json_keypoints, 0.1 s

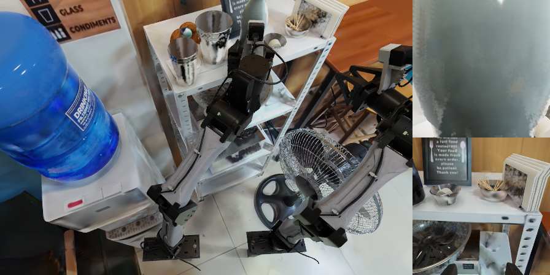R 314 -307 38, 91 41 -9, 41 -91 0, 42. L 417 -83 54, 98 -17 4, -17 -99 1, 61. Camera -83 47 458, 50 0 -87, -5 -100 -2
{"right": {"points": [205.0, -356.1, 48.2, 301.3, -278.7, 37.6, 326.7, -335.1, 37.8]}, "left": {"points": [298.4, -62.4, 48.9, 409.6, -122.7, 53.8, 423.5, -43.2, 53.3]}}

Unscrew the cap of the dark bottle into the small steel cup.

{"right": {"points": [205.0, -356.0, 48.3, 301.2, -278.4, 37.7, 326.8, -335.2, 37.8]}, "left": {"points": [297.2, -61.5, 48.5, 411.5, -103.4, 51.7, 418.9, -63.3, 51.6]}}
